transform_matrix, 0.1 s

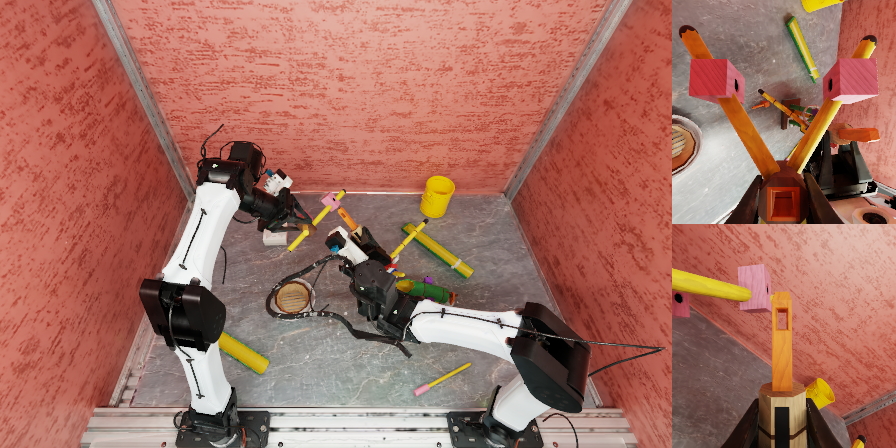R 358 -2 262, 100 7 -5, 8 -74 66, 28. L 375 133 285, 12 -72 -69, -1 -69 72, 30. Camera -116 61 883, 63 -1 -77, 0 -100 1
right matrix: -0.015 0.085 0.996 0.358 0.664 -0.744 0.073 -0.002 0.748 0.663 -0.046 0.262; gripper: 0.028
left matrix: 0.993 -0.010 0.117 0.375 0.078 -0.692 -0.718 0.133 0.088 0.722 -0.686 0.285; gripper: 0.030

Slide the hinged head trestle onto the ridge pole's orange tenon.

right matrix: -0.006 0.065 0.998 0.345 0.701 -0.712 0.051 0.005 0.713 0.700 -0.041 0.239; gripper: 0.000
left matrix: 0.993 0.046 0.113 0.375 0.114 -0.661 -0.742 0.123 0.040 0.749 -0.661 0.298; gripper: 0.000
